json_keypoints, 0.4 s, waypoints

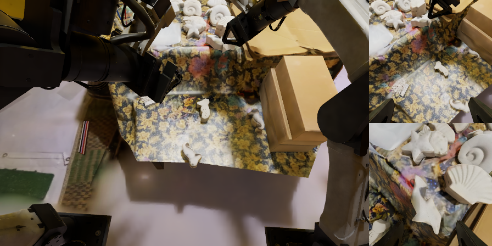R 542 -114 181, 40 45 -80, 74 -67 -1, 65. L 316 63 276, 57 -43 -70, -61 -79 0, 92. Camera 59 -9 551, 44 5 -90, 6 -100 -3
{"right": {"points": [494.4, -168.1, 276.7, 510.7, -85.4, 181.4, 573.6, -142.4, 180.5]}, "left": {"points": [247.3, 115.0, 360.0, 281.5, 18.5, 276.0, 349.8, 107.5, 276.4]}}

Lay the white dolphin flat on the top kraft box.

{"right": {"points": [495.8, -162.7, 283.2, 511.6, -77.3, 190.2, 576.5, -132.0, 189.6]}, "left": {"points": [247.2, 115.0, 360.4, 281.6, 18.3, 276.7, 349.9, 107.4, 277.1]}}
